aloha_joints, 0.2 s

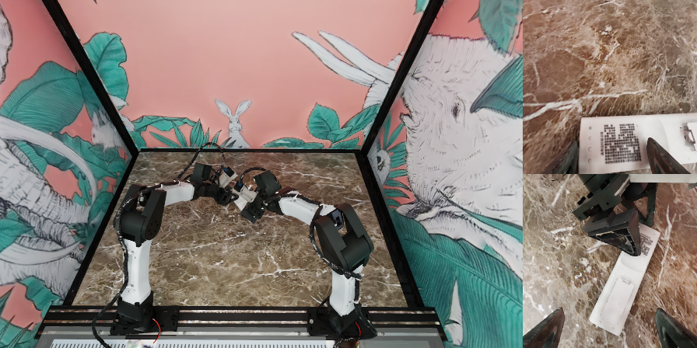R joints 34 108 73 -18 -15 -26, 376 -5 81, 33 53 -78, 89 -45 7, 86. L joints -20 125 79 -5 33 22, 473 70 27, 35 -68 -65, -80 -57 17, 64. Camera -119 -57 880, 63 0 -77, 1 -100 0
[-0.349, 2.184, 1.378, -0.087, 0.582, 0.386, 0.71, 0.585, 1.879, 1.269, -0.316, -0.261, -0.461, 0.95]

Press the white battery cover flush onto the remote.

[-0.349, 2.184, 1.378, -0.087, 0.582, 0.386, 0.70, 0.619, 1.851, 1.235, -0.205, -0.105, -0.191, 0.95]
